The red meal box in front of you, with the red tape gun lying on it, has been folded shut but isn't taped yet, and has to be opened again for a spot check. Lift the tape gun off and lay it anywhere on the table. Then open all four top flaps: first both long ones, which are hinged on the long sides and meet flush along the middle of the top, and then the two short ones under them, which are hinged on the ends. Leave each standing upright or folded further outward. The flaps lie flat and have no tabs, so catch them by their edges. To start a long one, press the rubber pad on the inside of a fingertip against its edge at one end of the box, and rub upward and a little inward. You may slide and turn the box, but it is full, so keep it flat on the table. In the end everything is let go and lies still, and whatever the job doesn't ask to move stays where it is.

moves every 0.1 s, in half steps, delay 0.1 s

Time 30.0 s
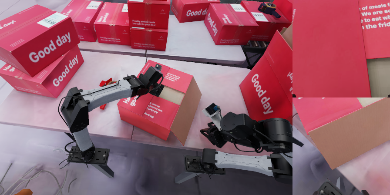C555 R564648314462578550579500561046 L512666389526567569587516453094

R506490510507508508500 L502492508506496499500
R506490510507508508500 L504492507506496499500
R506490510507508508500 L504492507506496499500
R505490509507508508500 L504490507506496499500
R505490509507508508500 L504490507506496499500
R505490509507508508500 L504490507506496499500
R506490510507508508500 L504492507506496499500
R506490510507508508500 L504490507506496499500
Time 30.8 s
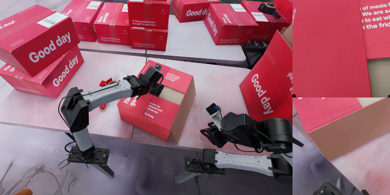C555 R565648314462577551580499560046 L512666389525567570587516453094

R505490509507508508500 L504492507506496499500
R502492508504506507500 L503492505506496499500
R502492508504506507500 L503492505506496499500
R502492508504506507500 L503494505504496500500
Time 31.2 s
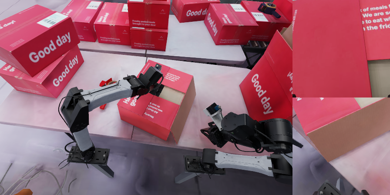C555 R565648314462577551580499560046 L512666390525567570587515454094

R501492506504506507500 L503494505
R501492506504504507500 L503494505
R500492504504504507500 L503494505
R500492504504504507500 L502494503
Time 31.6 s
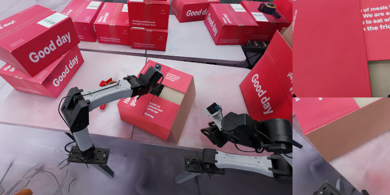C555 R565648315463577552581499559046 L512666390525567570587515454094

R500492504504504507500 L502492503
R500492504504504507500 L504492502
R500492504504504507500 L504492502
R500492504504502507500 L504492502
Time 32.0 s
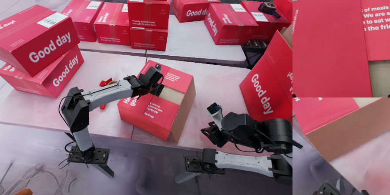C555 R565648315463577552581499559046 L512666390525567570588516454094

R499492505504502507500 L502492503
R499492505504504507500 L502492503
R499492505504504507500 L502492503
R499494505503502505500 L504492502
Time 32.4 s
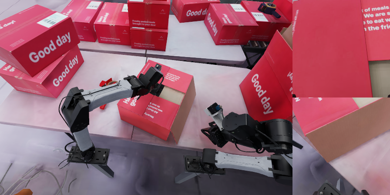C555 R565648315463577552581500559046 L512666390524566571588516455094

R499492505503502505500 L504494502
R499492505503502505540 L511510503509500499500
R496492505504502507540 L518526503513502499500
R496492505504500507531 L514538504512502500500
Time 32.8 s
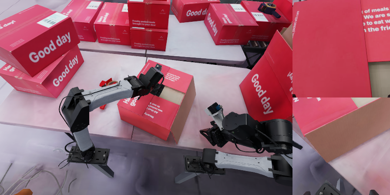C555 R566648315463577552582500558087 L513668389525564573588517455094

R496494505503500505510 L505540504508502502500
R496494505503500505506 L502526508507500500500
R496494505503500505500 L501514509506500499500
R495494503503500505500 L482508517
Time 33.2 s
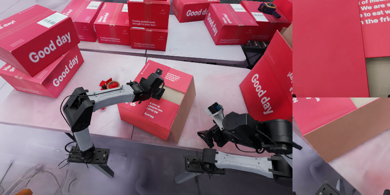C555 R566648315464577553582499557094 L514672390525563574588518455094

R494494501503498505500 L463506524
R494494501503498505500 L449502527
R494494501503498505500 L440490532
R494494501503500505500 L451462519
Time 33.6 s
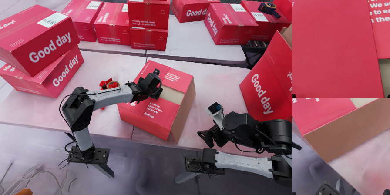C555 R566648315464577553582499557094 L510674393527562573588516454094

R494494501503500505500 L460438511
R475488524509498499500 L452418514503498505500
R455480547516500491500 L446402515504496507500
R437476562521498485500 L443398517504496507500
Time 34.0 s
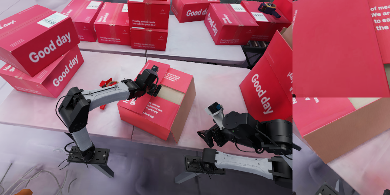C555 R564647318468576556584495555094 L509664394529562573587515452095

R424478572522490478500 L431404521502494508500
R428476583525494479500 L425412523501494509500
R439474586528496481500 L423420522501496509500
R446474589528496481500 L416430523499498510500
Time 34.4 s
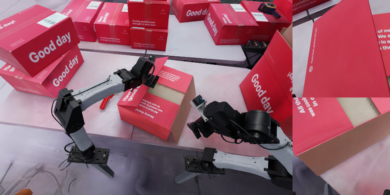C555 R555646328476577560580481557094 L503652398528561574588516454095

R449478592527496479500 L415438521498500508500
R453480594526498478500 L414444520498500508500
R457484597525498476500 L409454523498502508500
R462486598525498476500 L407464524498502508500
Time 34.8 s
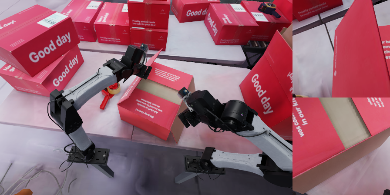C555 R547647342487574566575463556094 L491642404527560575589515456095

R469488599525498476500 L410470524498504508500
R475492600523498475500 L410484524496504509500
R479494600522498474500 L415494524496506509500
R482498601520498475500 L418498522497508506500
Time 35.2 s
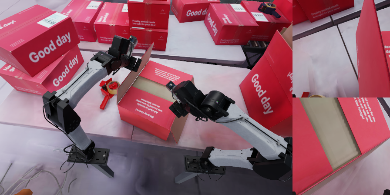C555 R544650356499572570568449554094 L477639411524561576589516458095

R486502599519498473500 L423510522497508506500
R492504597516500472500 L429514521498510504500
R496504593517500474500 L439520519499512503500
R496498572515500482500 L462514510500512500500
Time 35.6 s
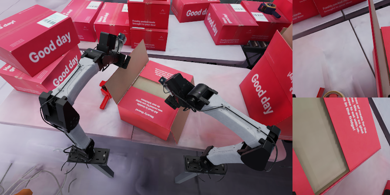C555 R543654370509569572559438552094 L463643416521564574590518459095

R500496560514500485500 L476510510503512498500
R502496552513500486500 L483506510505512497500
R504500551510502485500 L481508511506510499500
R504502546509502488500 L479506512506508499500
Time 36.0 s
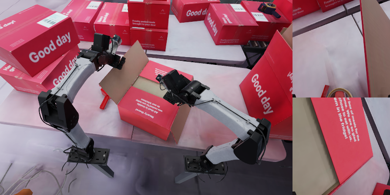C555 R543656376514566573553432551094 L459646418523565573589517457095

R503500540508502491500 L483502510506508499500
R504496535508502493500 L489500509506508499500
R502496531508502493500 L491502508505506497500
R504496530508502493500 L492504507503506498500
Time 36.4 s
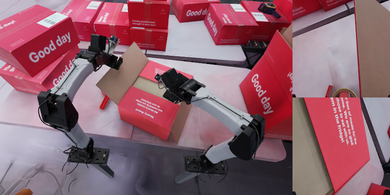C555 R544657379516565574550430551094 L457647419523564573589517457095

R501496530508502493500 L490506506503506498500
R503494529506504494500 L490504506503506498500
R502494524507504496500 L493504504503506498500
R502492520506502499500 L498502504503506498500
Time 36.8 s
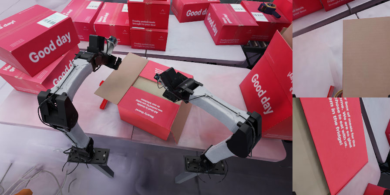C555 R544658382519565574548428551094 L455648420523564574589517457095

R504490514507502500500 L501500502503506498500
R503492512506502499500 L501498502502506499500
R502492511504502500500 L500500500502506499500
R503494510
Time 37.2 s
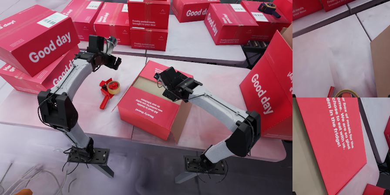C555 R544658382519564574548428550094 L456648420524563574588517457095

R503494510
R503494510
R502494508505502501500
R502494508
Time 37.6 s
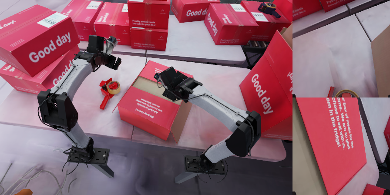C555 R544658383519564574548428550094 L455648420525563574588517456095

R502494508
R501496506
R503496505 L503496501
R503496505 L500496500
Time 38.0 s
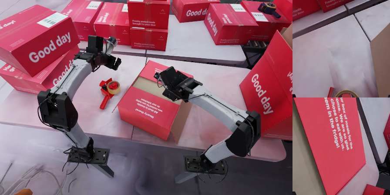C555 R544658383518564575548428550094 L456649420526563573587517454095

R503496505
R503496505
R503496505
R503498505
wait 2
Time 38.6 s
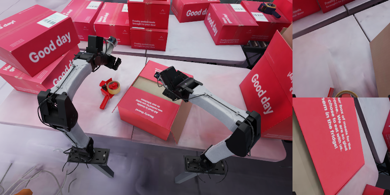C555 R544657384519563576549427548094 L456649420526563573587517454095

hold
hold
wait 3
R504532500497500495500
R505562501493498492500
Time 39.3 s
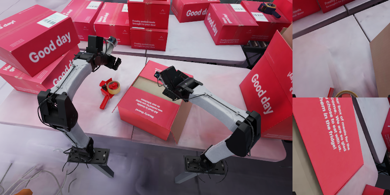C555 R544659384519563576548427548094 L456649420526563573587517454095

R505562501493498492500
R505546513
R501530522
R504526528
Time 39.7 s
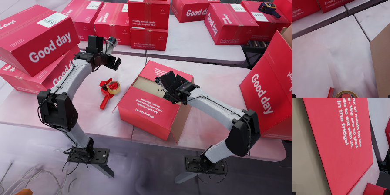C555 R547666385522563574546426549094 L456649420526563573587517454095

R502528527
R505522536
R508516546
R513510555498494504500
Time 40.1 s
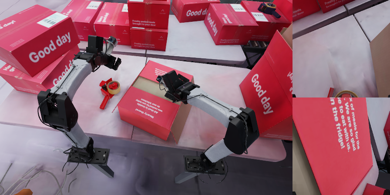C555 R551668391524562574546425548094 L456649420526563573587517454095

R514506559498494504500
R502482543499494503500
R491458524502492503500
R489430518505494504500
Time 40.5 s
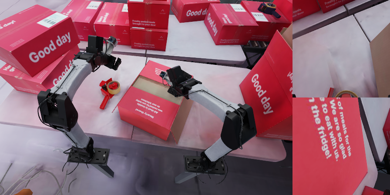C555 R554667396524563574546425548094 L456649420526563573587517454095

R494408517510496506500
R496424514508498507500
R504432519507498505500
R512434525506498503500
